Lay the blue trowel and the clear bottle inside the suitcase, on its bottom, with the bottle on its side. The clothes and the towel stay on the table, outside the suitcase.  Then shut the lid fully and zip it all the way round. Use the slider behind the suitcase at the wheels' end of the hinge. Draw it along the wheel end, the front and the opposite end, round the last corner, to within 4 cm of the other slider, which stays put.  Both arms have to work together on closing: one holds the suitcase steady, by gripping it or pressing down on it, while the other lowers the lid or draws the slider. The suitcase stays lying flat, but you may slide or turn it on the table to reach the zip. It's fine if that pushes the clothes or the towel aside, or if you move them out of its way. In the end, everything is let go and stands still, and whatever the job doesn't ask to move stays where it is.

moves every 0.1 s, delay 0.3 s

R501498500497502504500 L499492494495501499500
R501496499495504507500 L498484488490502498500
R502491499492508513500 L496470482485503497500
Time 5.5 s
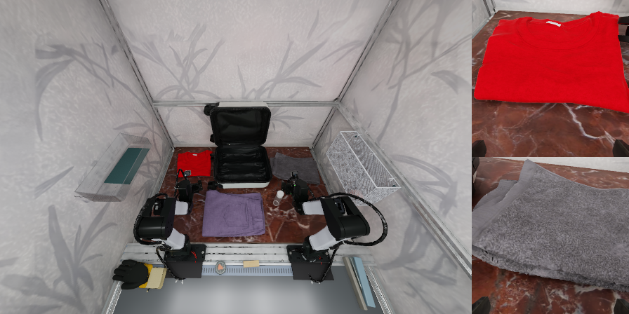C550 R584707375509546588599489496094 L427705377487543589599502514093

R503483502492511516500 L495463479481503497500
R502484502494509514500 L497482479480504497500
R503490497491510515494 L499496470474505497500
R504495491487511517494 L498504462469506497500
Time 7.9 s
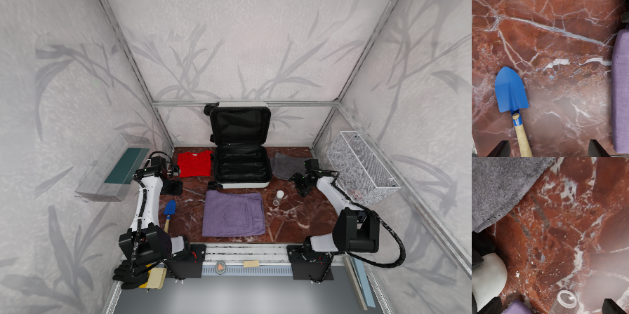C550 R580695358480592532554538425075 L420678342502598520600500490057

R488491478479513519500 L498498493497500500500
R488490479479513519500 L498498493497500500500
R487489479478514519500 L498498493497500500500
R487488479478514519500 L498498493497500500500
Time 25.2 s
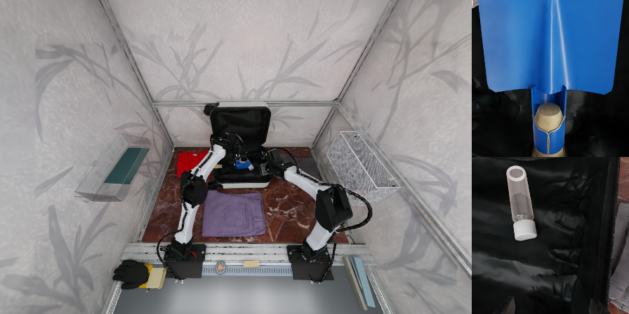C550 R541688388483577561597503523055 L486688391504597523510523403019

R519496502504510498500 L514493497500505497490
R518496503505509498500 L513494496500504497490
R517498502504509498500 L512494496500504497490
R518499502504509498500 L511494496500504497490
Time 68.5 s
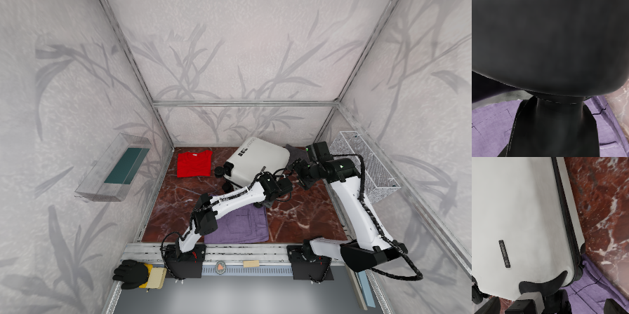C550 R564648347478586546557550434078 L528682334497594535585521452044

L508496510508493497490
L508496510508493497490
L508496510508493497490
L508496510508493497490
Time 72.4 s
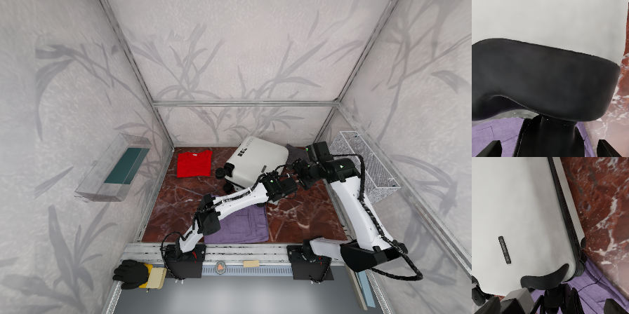C550 R564648347478586546557550434078 L535679339502589546593515466069

L479472479494515513506
L474483481493516516500
L470491493496520517500
L467493505499524516500
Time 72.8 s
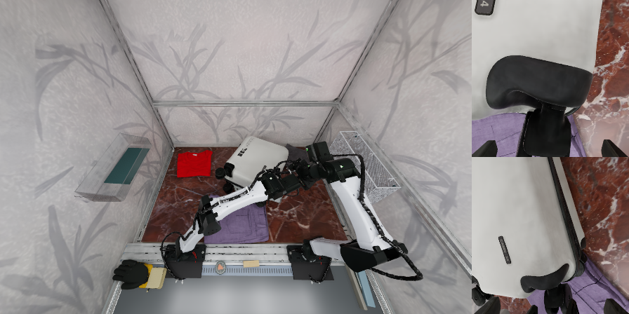C550 R564648347478586546557550434078 L536669339508587549594510467078

L468494508500525515500
L467486517503525511500
L470483521506527508500
L472489518505527509500
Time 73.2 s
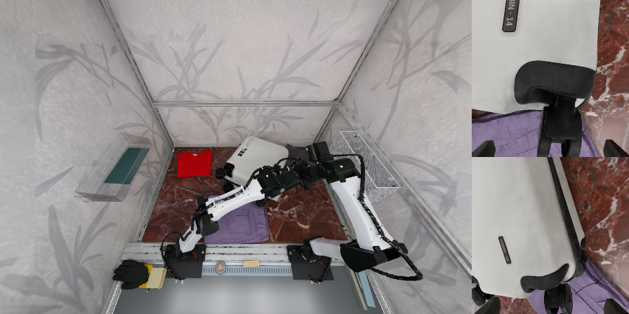C550 R564648347478586546557550434078 L532664341508586551590515460079

L472492520506528509500
L475493521507529508500
L475497519506529509500
R491506497499498499500 L477497519507530507500
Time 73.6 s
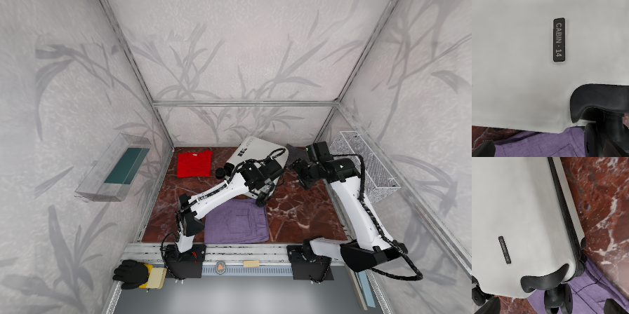C550 R564648347478586546557550434078 L523657350514580558586520452079

R483511494498495497500 L480498519508532507500
R480515492497494496500 L483501515507531507500
R477519490497493494500 L486500515508532506500
R474521489497492492500 L489501514508532506500
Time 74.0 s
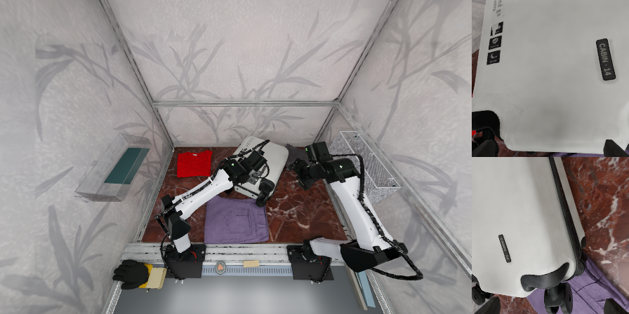C550 R562648346478586545558549435078 L512654362518573566580528446079

R471523488496492491500 L489503513509532506500
R472524486497492490500 L491502512510532506500
R474525484498492490500 L492501511512533506500
R476525483499492490500 L494500510512533505500
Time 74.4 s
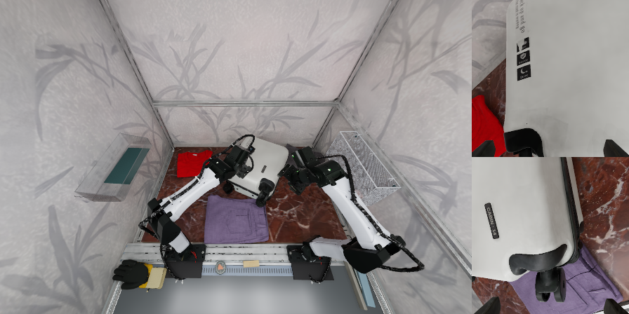C550 R552653341477589539568543441078 L503653371526567570572535440079

R478526484499492489505 L495499510514533505505
R479528485499493489505 L496498509515533505505
R482528487500494489500 L499498505515532505500
R489532496499497491500 L497497507518533505500
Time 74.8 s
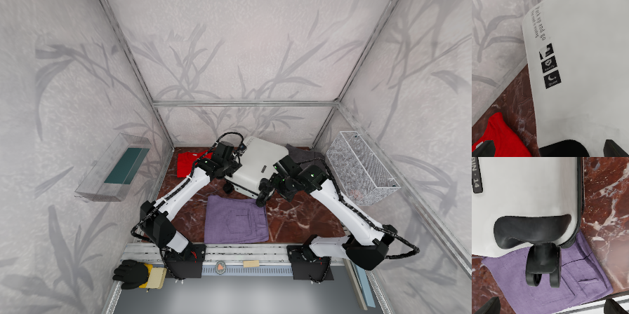C550 R541660334480592533580535450079 L494653380533560573564543436080

R494534506498499492500 L495496509521535505500
R497538513497501493500 L492496510523536506500
R497539516497500494500 L493496509525536506500
R499532515497500495500 L497500507526537507500
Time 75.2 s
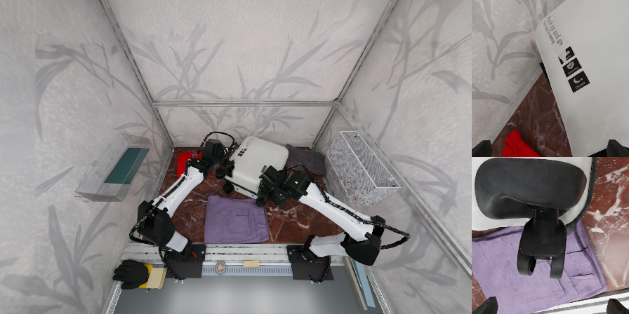C550 R534669329485595528587526458082 L487653388542552575555551434084

R500525513498500496500 L498508506526537507500
R501519508 L497515504526537508500
R503518504 L497516501527536508500
R505513502499499498479 L497517497528536508500
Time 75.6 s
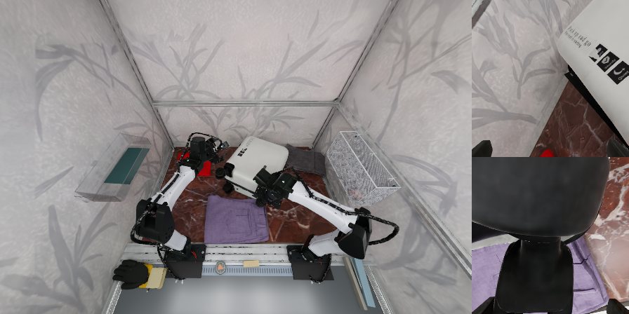C550 R533680333491597525588520456082 L477650397553537576544565438084

R505508502499500498479 L498518494529536508500
R505503502499500498465 L498524491529535508500
R506501501499500498477 L498529487529534508500
R508500500498500497460 L501537483529534509500
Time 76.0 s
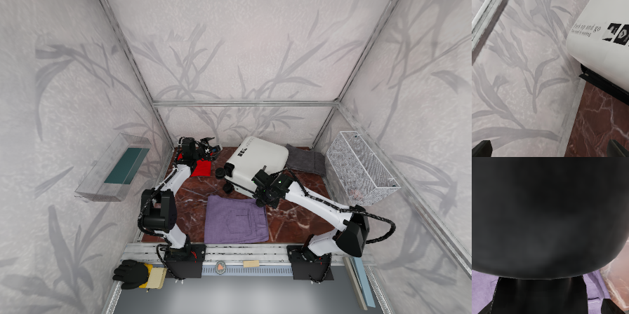C550 R532683334491597525588519456068 L470655405565524572531578446084

R511499498498500495460 L501542480530533509500
R511499498497500495460 L506532477524528507500
R511499498497500495460 L509534473523527507500
R511500498498500495490 L511535470523526507500
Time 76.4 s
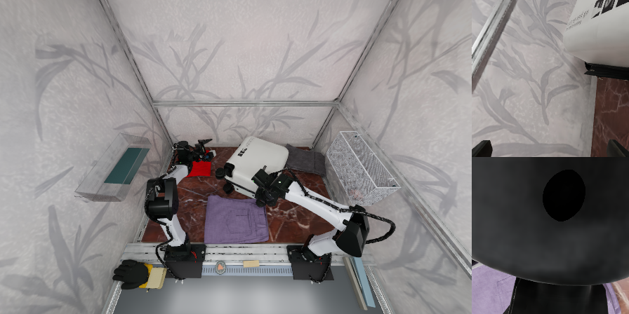C550 R530683335488596526587522457044 L465663409577513563519589459084

R511500497498500496490 L509539471521525507500
R511500498498500496490 L509549470518523507500
R511500498498500496490 L511547468517522506500
R511500497498500496490 L513544467516521506500
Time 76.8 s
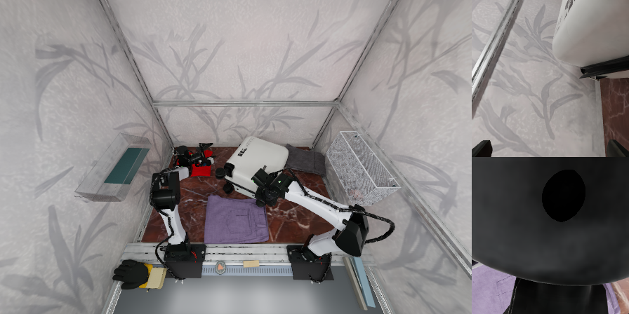C550 R530683335489596525588522457044 L464672409585505553511596474084

R511500497498500496490 L512539468515519506500
R511500497498500496490 L511533469513518505500
R511500498498500496490 L510525472510516504500
R511500498498500496490 L510525472508515504500
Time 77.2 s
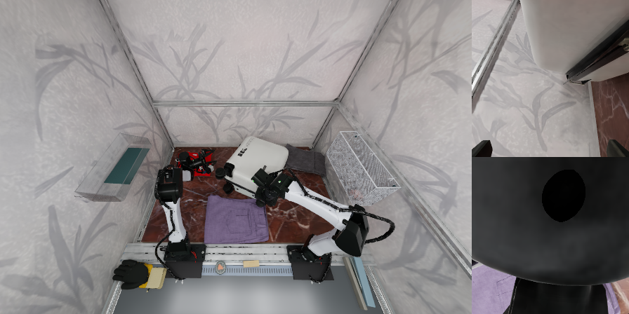C550 R530683335489596525588522457044 L465683407590502545506599484084

R510500498498500496490 L510525473506514504500
R510500498498500496490 L510527473505514504500
R510499498498500496490 L511529473504514504500
R510500498498500496490 L510529473503514504500
